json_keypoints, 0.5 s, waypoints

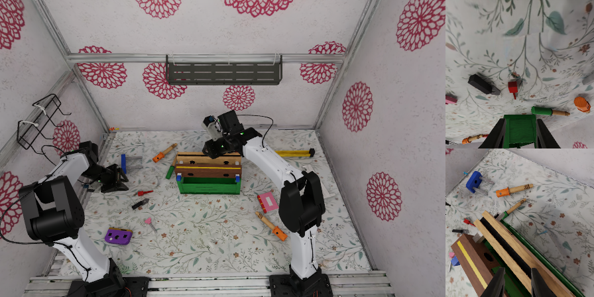R 438 4 210, 38 60 -70, 66 -71 -25, 30. L 359 349 86, 18 -36 -91, 97 21 11, 35. Camera -117 -51 881, 64 0 -77, -1 -100 -1
{"right": {"points": [391.7, -67.8, 293.7, 421.4, 22.1, 215.8, 454.1, -13.2, 203.4]}, "left": {"points": [337.0, 392.3, 195.8, 385.5, 354.2, 89.3, 332.1, 342.9, 83.1]}}

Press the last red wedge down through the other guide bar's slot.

{"right": {"points": [391.6, -67.6, 293.7, 421.2, 22.3, 215.8, 454.2, -13.4, 203.3]}, "left": {"points": [335.8, 391.3, 183.7, 378.3, 350.0, 75.6, 323.7, 337.7, 73.4]}}
